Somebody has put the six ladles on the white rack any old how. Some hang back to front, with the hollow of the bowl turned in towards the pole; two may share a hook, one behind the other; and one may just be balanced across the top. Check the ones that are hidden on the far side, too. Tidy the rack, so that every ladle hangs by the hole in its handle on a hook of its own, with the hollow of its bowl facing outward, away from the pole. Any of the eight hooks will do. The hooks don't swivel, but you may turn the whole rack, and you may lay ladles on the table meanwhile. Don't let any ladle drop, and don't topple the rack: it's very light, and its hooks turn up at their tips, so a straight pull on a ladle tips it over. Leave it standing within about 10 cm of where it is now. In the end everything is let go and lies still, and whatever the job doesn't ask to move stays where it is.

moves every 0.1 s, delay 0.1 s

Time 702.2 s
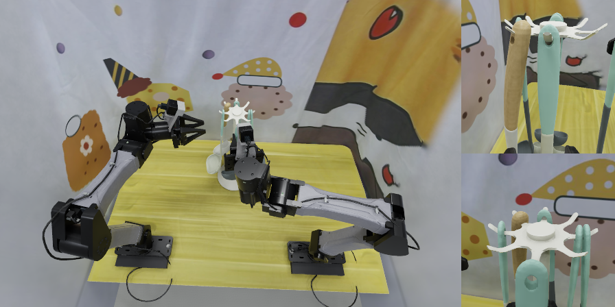C558 R507634354484508598599501516020 L482645368598506517517497402037

R506496479499492502490 L513485458501501492500
R506501481498489500490 L513485460500500491500
R506505482498487498490 L512488463498499491500
R502508481498484498490 L510490463497499490500
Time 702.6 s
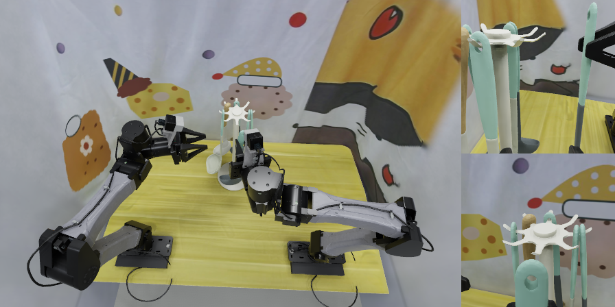C558 R510630346474506596596506526020 L485643350599498515515494401040

R499509480498482497490 L508490464497499489500
R496510480498482497490 L507491465497499489500
R497509479497481497490 L506491465497499489500
R497509478497481496490 L505491464497499488500
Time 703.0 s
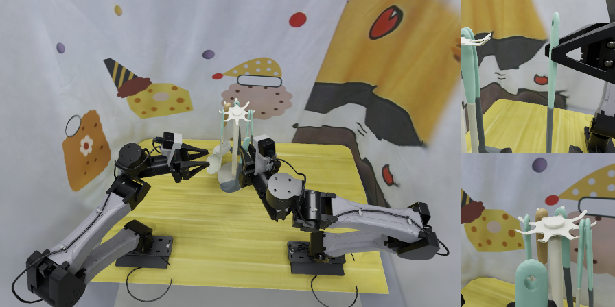C558 R511630340458506591591509541020 L488642336599490512511490401040

R498510478497481496490 L504492466496499488500
R500511474496479497490 L515492481494502494500
R501513470495476497490 L527491496493504499500
R499513469494474498490 L524494508493502501500
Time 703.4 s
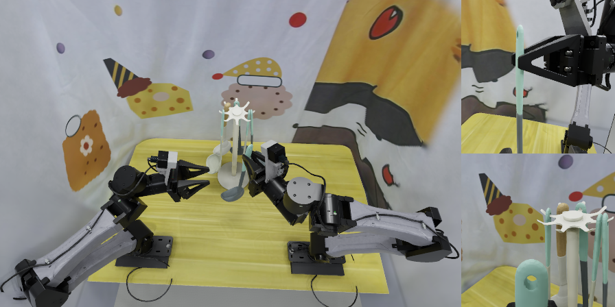C558 R513630334444506583583510555020 L489641324598483507505487401040

R497513470494473500490 L515491509496500500500
R488513477496473501490 L504486504
R481512484497473502490 L501482501503499497500
R477508492499473504490 L501482500503499497500
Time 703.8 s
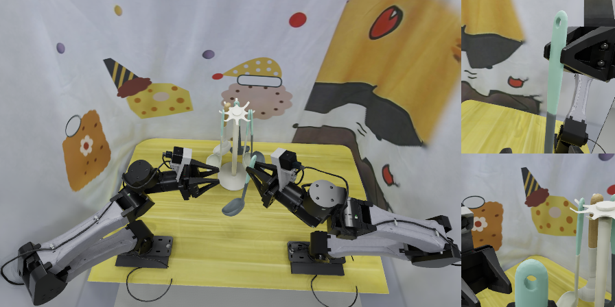C558 R514631326426506567567514573020 L495644326599488507504479402040

R475500493501472507490 L501482500503500497500
R475494492502470509490 L501484500503500497500
R476487489502468511490 L501484500503500497500
R479484488502469511490 L501484499503500497500
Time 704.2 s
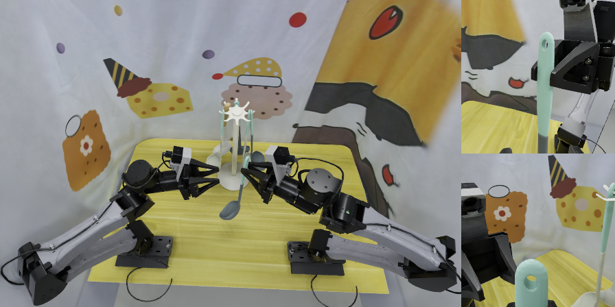C558 R510635328414505550550517585020 L495644326599488507504479402040

R480486488501470510490 L501484499503500497500
R482489489500473509490 L501484499503500497500
R486489491500473509490 L501484499503500497500
R488489493499471509490 L501484499503500497500
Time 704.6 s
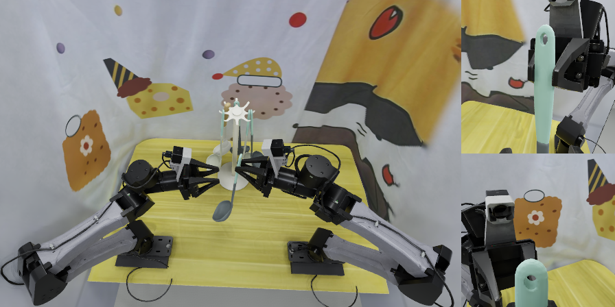C558 R505634329404499529528519594020 L495644326599487507504479402040

R493489493500478507490 L501486500503500497500
R495489491501484506490 L501490500
R498489489501490504490 L500495500
R498492494500494503490 L500495500
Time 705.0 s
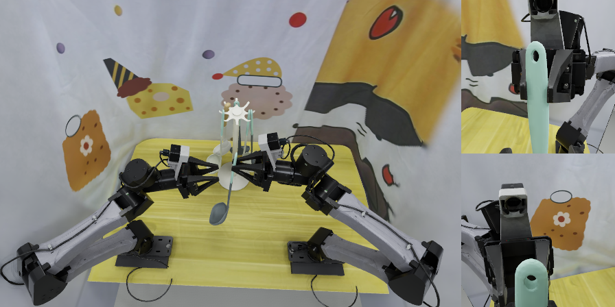C558 R503633328401495512510521597020 L494641326599485507504481402040

R498495498499496502490 L500496500
R499496500499498502490 L500496499
R498497502 L500495499
R498498503 L500495499
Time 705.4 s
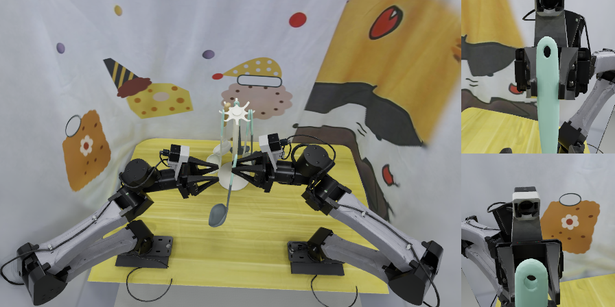C558 R503632327401493508507520598020 L494640326599485507504481402040

R498498503 L500496499
R498499503 L500495499
R498499503 L501496499
R498499503 L501496499
R498499503 L500496499
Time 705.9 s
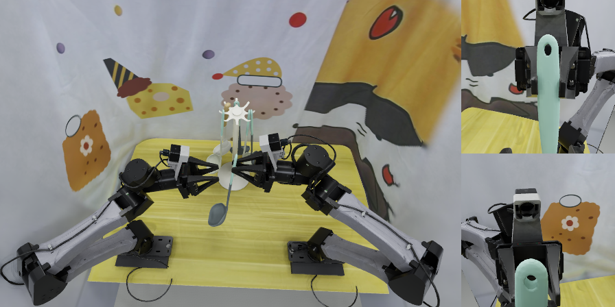C558 R503632327401493508507519598020 L494640326599485507504481402040

R498500503 L500495499
R499500503 L500496500
R500499502 L500496500
R501499502 L500496500
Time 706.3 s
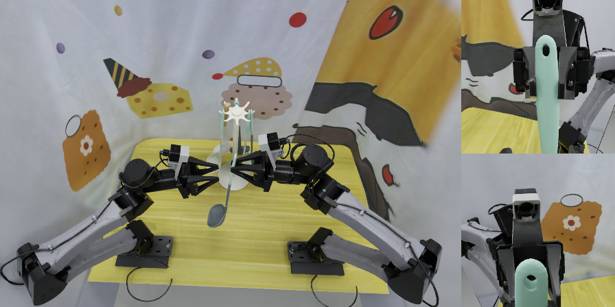C558 R503632327401492507506521598020 L494640326599485507504481402040

R501499502 L500496499
R501499502 L500496499
L500496499
L500496499
R500499502 L501496499
L500496499
L500496499
L500497499
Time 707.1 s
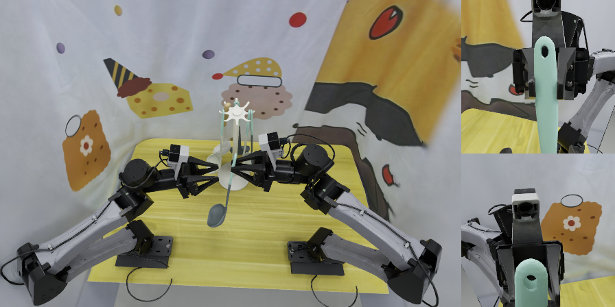C558 R503632327401492507505521598020 L494640326599485507504482402040

L509497498499503501500
L516498498498505502500
L519499498498505503500
L518502500497504503500
L515502501498503502500
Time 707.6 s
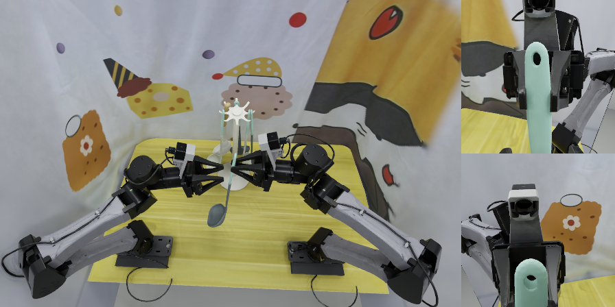C558 R503632327401492507506521598020 L499639325599487503500480402040

L513500501498503502500
L509499501
L508497500
L509498500499502501500
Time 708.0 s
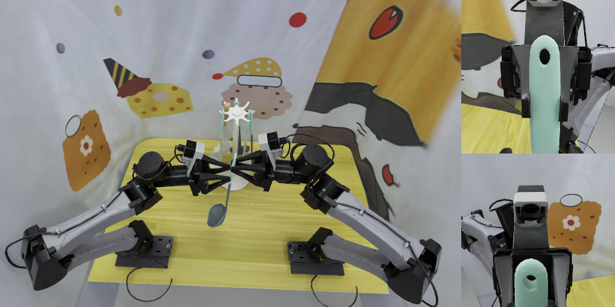C558 R503632327401493507506521598020 L503640326599489500498478403040

L511498500499503501500
L511498501
L507500500
L504500499
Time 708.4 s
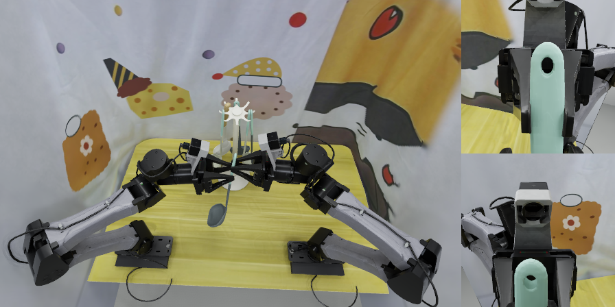C558 R503632327401493507506521598020 L505640326600491499496476403040

L502499500
L502498499
L502498499
L502498500
L502498500
L502498500
L502498500
L502499500
L501499499
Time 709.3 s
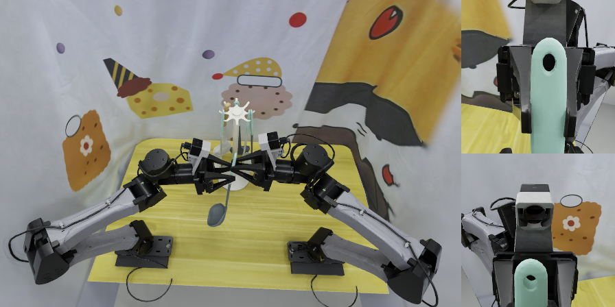C558 R503632327401492507506521598020 L506640326600491498496476403040

hold
hold
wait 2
L500499499500501500469
L500499499500500500469
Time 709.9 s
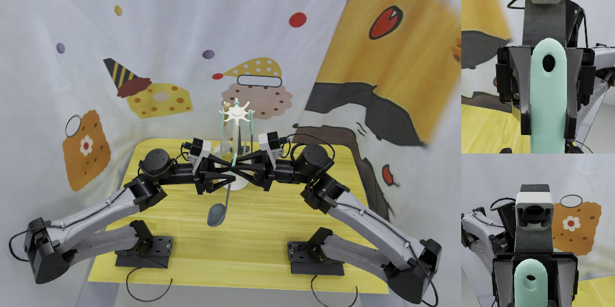C558 R503632327401492508506521598020 L506640326600490498496476403033

L500499500500500500483
L500500501500500501490
L500500501500500501490
L500500501500500501490
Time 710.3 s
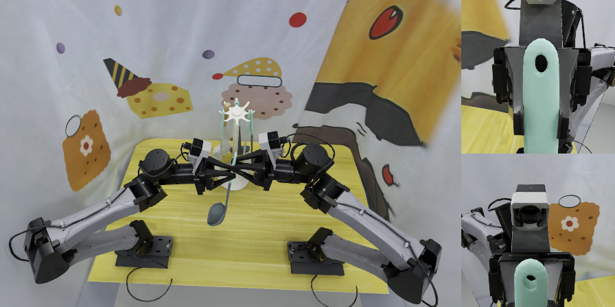C558 R503631328401492508506521597020 L506640325599490497495477403019

hold
hold
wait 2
R500502499
R500502499
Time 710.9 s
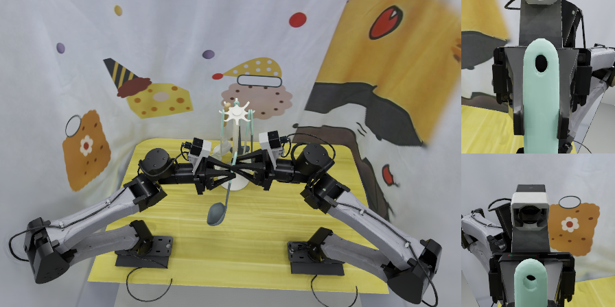C558 R503631328401492508506522597020 L506639325600491497495476403019

R500502499
R500502499
R500502499
R500502499
R500502499
R500502500
R500502500
R500502500 L500502501
R500502500
R500502500
R500502499
R500502499
R500502499
R500502500
R500502499
R500502499
R500502499
R500502500
R500502500
R500502500500499499515
R500502499500499499515
R500502499500499499512
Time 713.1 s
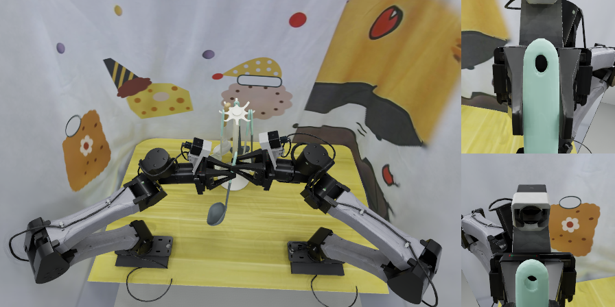C558 R503631327401492507505521598033 L506640326600492497495476403019

R500502500 L499498498
R500502501 L498496498
R500502501 L498496498
R515504501 L498496498
R530505500 L498496498
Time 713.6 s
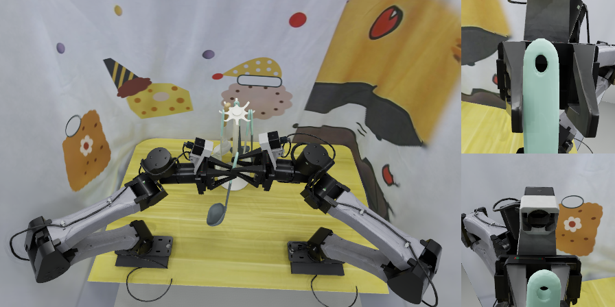C558 R503631327401492507505521598034 L506641326600492497496475403019

R533506499 L498496498
R530518499498502498486 L492497503503492499490
R524531503495504497486 L486497509505484500490
R515544515495511497492 L481499514506478501490
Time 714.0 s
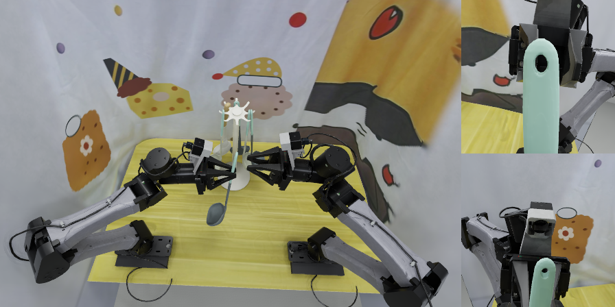C558 R514628327401488510508514599025 L505640326600492500498477403019

R508546521497516498500 L480504519506474502490
R503544525500520500500 L480512523504472505490
R503542532503525500500 L479517526503471506490
R505539534506528501500 L477518528503470507490
